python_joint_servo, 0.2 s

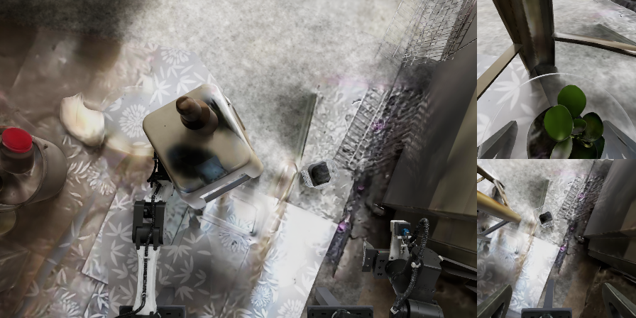R joints -12 78 99 -85 -5 -11, 276 -347 149, 45 -1 -89, -1 -100 0, 94. L joints -3 182 114 33 36 23, 596 176 -373, 63 -62 -47, -70 -72 0, 88. Camera 433 17 1220, 6 1 -100, 0 -100 -1
right.servo_j([-0.214, 1.360, 1.720, -1.476, -0.086, -0.185])
right.gripper.move(0.094)
left.servo_j([-0.045, 3.180, 1.993, 0.567, 0.633, 0.394])
left.gripper.move(0.088)

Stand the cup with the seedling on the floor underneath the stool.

left.gripper.move(0.094)
